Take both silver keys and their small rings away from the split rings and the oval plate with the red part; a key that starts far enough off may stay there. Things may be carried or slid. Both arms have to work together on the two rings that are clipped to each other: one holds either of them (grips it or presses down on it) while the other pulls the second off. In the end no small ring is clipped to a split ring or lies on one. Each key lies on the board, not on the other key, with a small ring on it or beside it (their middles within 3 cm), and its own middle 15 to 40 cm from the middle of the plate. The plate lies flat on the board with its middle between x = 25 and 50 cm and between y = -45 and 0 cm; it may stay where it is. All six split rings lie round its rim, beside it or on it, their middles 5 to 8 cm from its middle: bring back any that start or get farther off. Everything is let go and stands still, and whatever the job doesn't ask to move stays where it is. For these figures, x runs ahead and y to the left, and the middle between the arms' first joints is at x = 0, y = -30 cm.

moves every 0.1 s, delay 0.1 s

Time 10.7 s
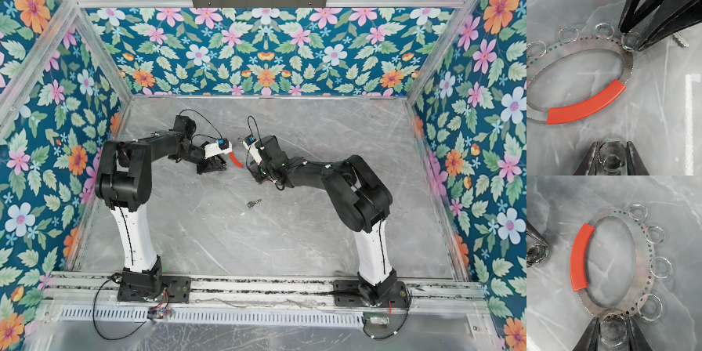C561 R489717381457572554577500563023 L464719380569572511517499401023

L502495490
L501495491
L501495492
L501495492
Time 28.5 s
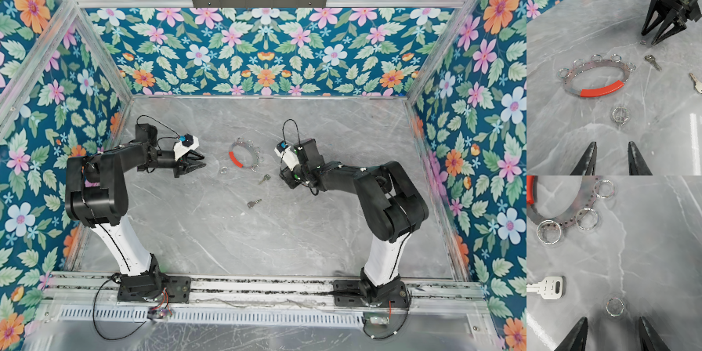C561 R516719375459578547575500566042 L449704375584548525530499404026

R500498500
R500498500
R500498500
R499490502
R499483503
R499477503
R498470504
R497474504499494500500
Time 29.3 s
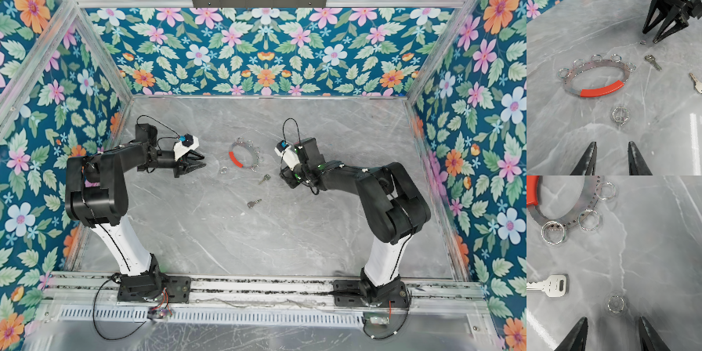C561 R516716375459578547575500566042 L449704375584548525530499404026

R498481502497488498500
R497490500496481496500
R496496496494477494500
R493501492493474493500
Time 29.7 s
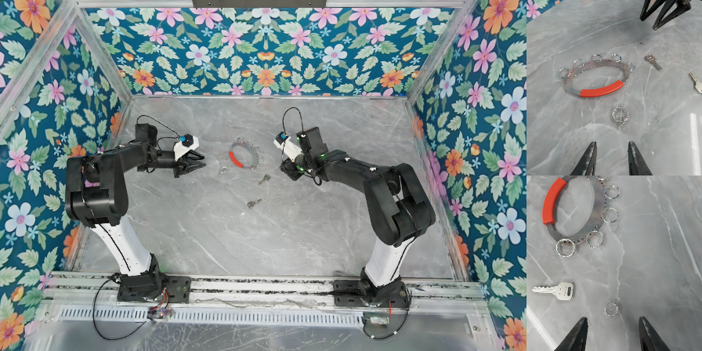C561 R516709377454578544568498573042 L449704375584548525530499404026

R492508489492473492500
R492512485491472492500
R492513484491472491500
R491511484491472491500
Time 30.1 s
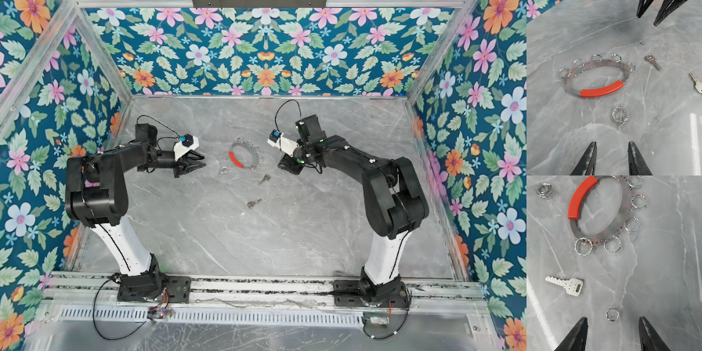C561 R513707378450581530548496588042 L449704375584548525530499404026

R491511484492472491500
R490512482492471491500
R490513480492471491500
R490513478492472490500
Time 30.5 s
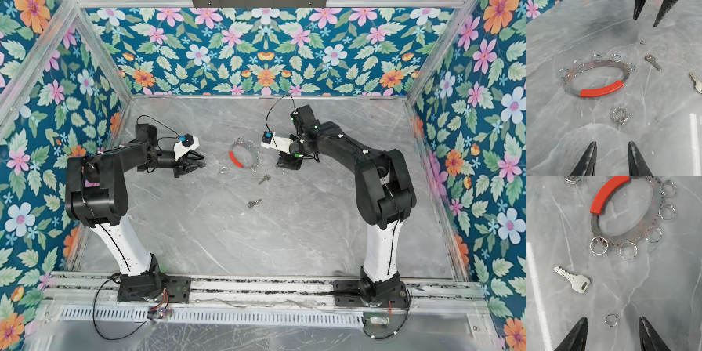C561 R510707379450585517524494597042 L449704375584548525530499404026

R489513476492471490500
R489513475492471490495
R490514476492472490495
R493515476492472489500
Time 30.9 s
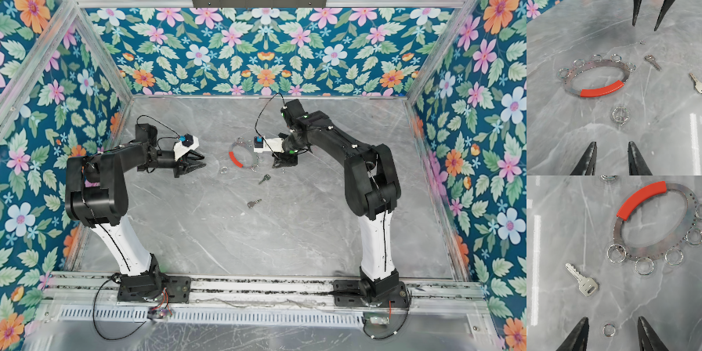C561 R505708378454589504494493600038 L449704375584548525530499404026

R494516476492472489500
R499514478493480490500
R502515478493480489500
R504515478494479488500
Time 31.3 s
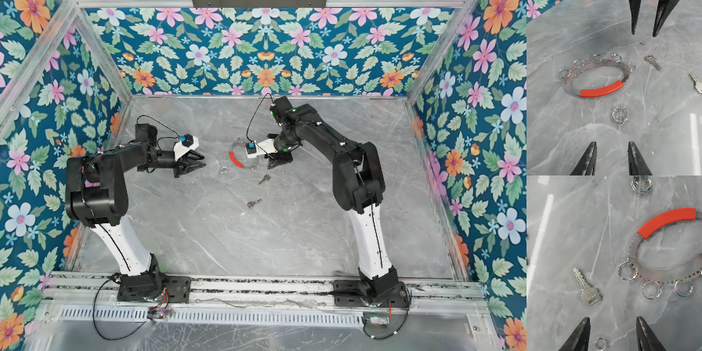C561 R501708377458591496474492596038 L449704375584548525530499404026

R503514483494483490500
R504516480494481489500
R505517479494479488500
R505517482495479488500
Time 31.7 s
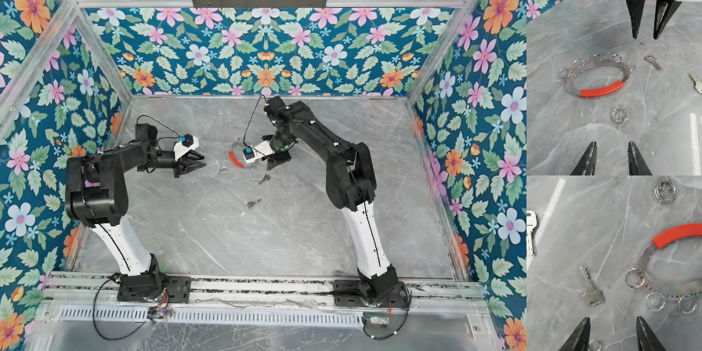C561 R499709376463593491457492590038 L449704375584548525530499404026

R506518481495482489500
R510516479493488490500
R511514481492492491500
R510511484493496492500
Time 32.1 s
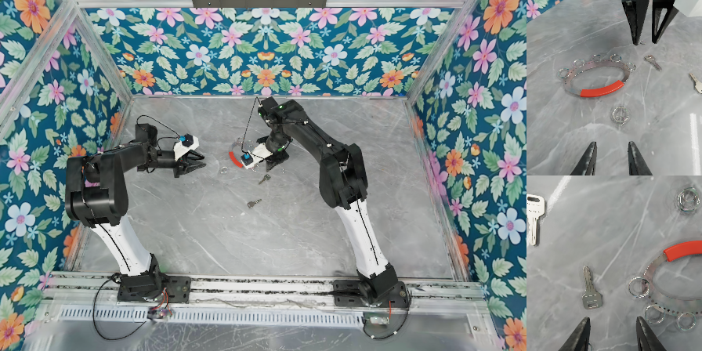C561 R498711375469594488443492582038 L449704375584548525530499404026

R509511485493497493500
R508512484492498493500
R508512484492498493500
R507511485493499493500
